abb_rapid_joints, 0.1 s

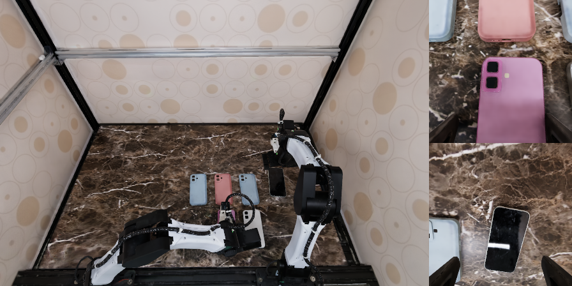R joints -4 110 86 -54 0 -9, 409 -334 99, 21 -2 -98, 9 -100 4, 94. L joints -78 129 89 -44 -36 -77, 179 -103 15, 60 3 -80, 1 -100 -2, 94. Camera -130 -54 900, 64 -2 -77, -1 -100 1
T_ROB_R: MoveAbsJ [-4.1,109.8,86.3,-54.1,0.2,-9.2], vmax, fine, tool0;
T_ROB_R: g_MoveTo 94.1;
T_ROB_L: MoveAbsJ [-78.5,129.1,88.8,-43.7,-35.9,-77.5], vmax, fine, tool0;
T_ROB_L: g_MoveTo 94.2;

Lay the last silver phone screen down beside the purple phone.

T_ROB_R: MoveAbsJ [-6.0,116.3,94.2,-65.4,0.2,-3.8], vmax, fine, tool0;
T_ROB_R: g_MoveTo 94.2;
T_ROB_L: MoveAbsJ [-78.5,125.2,92.2,-50.8,-35.5,-77.0], vmax, fine, tool0;
T_ROB_L: g_MoveTo 94.6;
